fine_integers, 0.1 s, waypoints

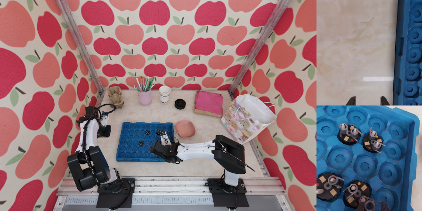R 232 21 41, 69 2 -72, 23 -95 19, 16. L 258 395 113, 24 0 -97, -2 -100 0, 26. Camera -128 80 875, 63 0 -78, 0 -100 0
23164,2067,4147,27960,4372,11221,1595,25839,39502,11346,31171,-272,3730,2605

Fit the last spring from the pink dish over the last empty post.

23277,5022,6490,27382,2105,14217,1042,25838,39469,11334,31114,-273,3672,2616
